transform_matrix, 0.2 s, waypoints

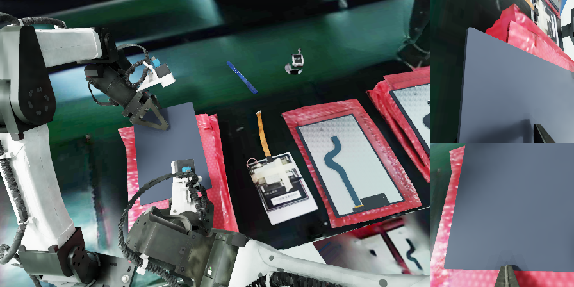R 157 145 72, 60 49 -63, 36 -87 -34, 0. L 343 228 56, -25 -77 -59, -67 -30 68, 52. Camera 40 2 564, 45 15 -88, 17 -98 -8
right matrix: 0.711 0.362 0.602 0.157 0.024 -0.869 0.494 0.145 0.702 -0.337 -0.627 0.072; gripper: 0.000
left matrix: 0.703 -0.666 -0.251 0.343 -0.561 -0.302 -0.771 0.228 0.437 0.683 -0.586 0.056; gripper: 0.052

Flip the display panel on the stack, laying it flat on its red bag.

right matrix: 0.720 0.366 0.589 0.157 0.050 -0.875 0.482 0.143 0.692 -0.318 -0.648 0.061
left matrix: 0.681 -0.698 -0.223 0.351 -0.569 -0.312 -0.760 0.227 0.461 0.645 -0.610 0.082
